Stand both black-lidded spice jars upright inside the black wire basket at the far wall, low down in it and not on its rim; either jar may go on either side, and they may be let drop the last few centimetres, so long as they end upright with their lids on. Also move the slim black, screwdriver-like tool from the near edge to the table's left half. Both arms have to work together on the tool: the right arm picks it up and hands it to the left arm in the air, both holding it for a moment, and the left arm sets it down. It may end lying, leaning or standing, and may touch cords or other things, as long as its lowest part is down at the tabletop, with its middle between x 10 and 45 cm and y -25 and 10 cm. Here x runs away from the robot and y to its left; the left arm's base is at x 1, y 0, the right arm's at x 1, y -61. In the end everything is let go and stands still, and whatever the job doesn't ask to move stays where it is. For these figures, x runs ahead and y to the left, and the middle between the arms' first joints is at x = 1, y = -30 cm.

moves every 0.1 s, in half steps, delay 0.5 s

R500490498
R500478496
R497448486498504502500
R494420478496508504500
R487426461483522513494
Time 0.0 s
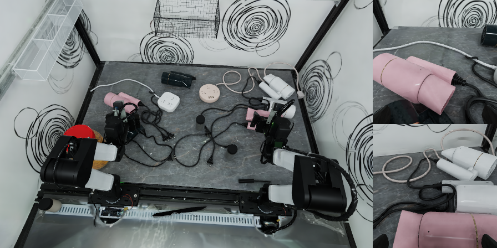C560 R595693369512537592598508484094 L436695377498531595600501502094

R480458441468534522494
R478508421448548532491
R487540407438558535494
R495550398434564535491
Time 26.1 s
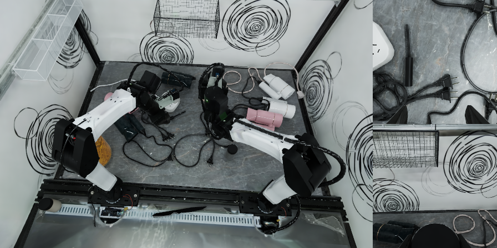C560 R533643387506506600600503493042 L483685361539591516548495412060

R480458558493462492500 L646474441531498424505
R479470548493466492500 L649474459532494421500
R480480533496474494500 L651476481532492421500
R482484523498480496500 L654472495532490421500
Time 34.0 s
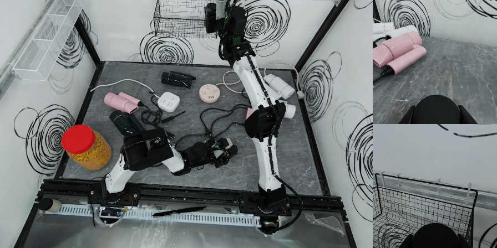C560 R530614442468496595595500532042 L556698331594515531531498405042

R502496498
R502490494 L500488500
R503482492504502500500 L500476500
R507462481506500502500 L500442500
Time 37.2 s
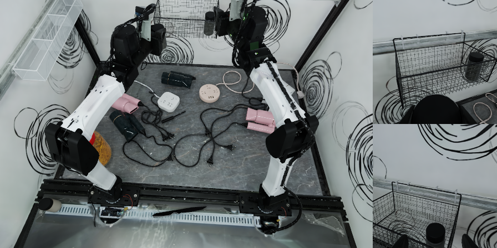C560 R537601421468494595595500532054 L480611411540506591591499460042

L488462495510496495500
L490460495510496495500
L490460495510496495500
L490462495510496495500
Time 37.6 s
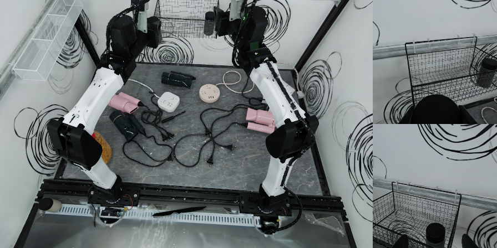C560 R537601421468494595595500532054 L477609415536507593593499464042

L492472495508496497500
L494482496506498498500
L496484496
L498486494
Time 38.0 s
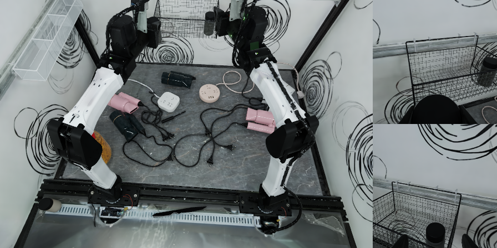C560 R537601421468494595595500532054 L477609415535507593594499465042

L498488494
L500490494
L500494494
L500496494
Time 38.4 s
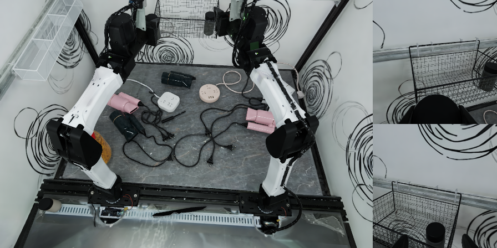C560 R537601421468494595595500532054 L476607415534505594594499466042

L500496494
L500498496
hold
hold
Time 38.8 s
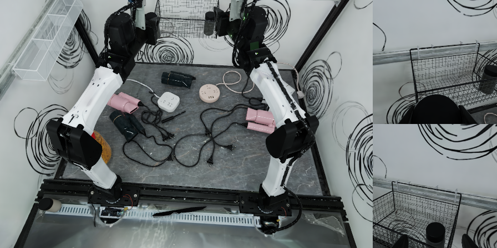C560 R537601421468494595595500532054 L476605415534503594594499466042

L502506500
L502506500
L502506502
L502506502
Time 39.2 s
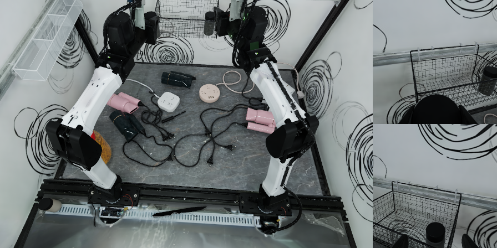C560 R537601421468494595595500532054 L475604414534502594594499466042

L503500508
L505492516502500500500
L511474537510500497500
L514458561514500495500
L522462585516498495500
L525476596512498497500
L522494579506500498500
L522504577
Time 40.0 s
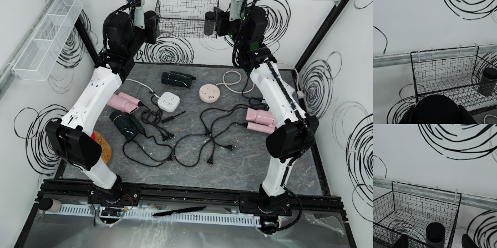C560 R537601421468494595595500532054 L475603414534501594594499466042

L522510579
L524518582
L524540580490500505500
L521586569478500508500
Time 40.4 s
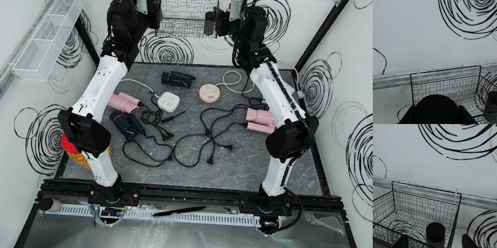C560 R537601421468494595595500532054 L478594425533491594594499466042

L518608557471500510500
L513606543471500510500
L511596537475500510500
L511590535476500508500
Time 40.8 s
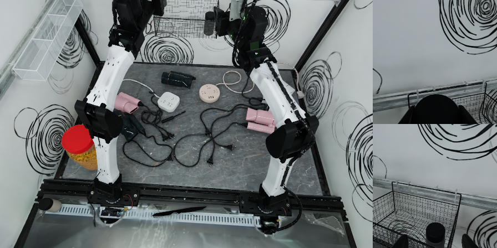C560 R537601421468494595595500532054 L481588434533484593594499467042

L510586533478500508500
L510588533478500508500
L510584531480500507500
L510582531480500507500
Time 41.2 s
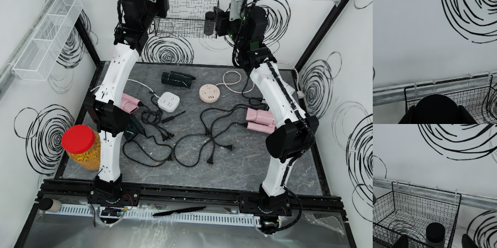C560 R537601421468494595595500532054 L483596440533492594594499467042

L510580531480500507500
L508578529482500507500
L508574527482500507500
L508564526486500505500
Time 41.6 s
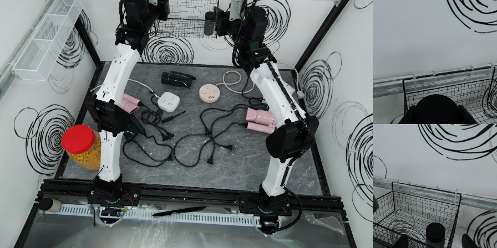C560 R537601421468494595595500532054 L483600441533497594594498467042

L508558524486500505500
L508556524488500505500
L508556524488500505500
L506550522490500505500
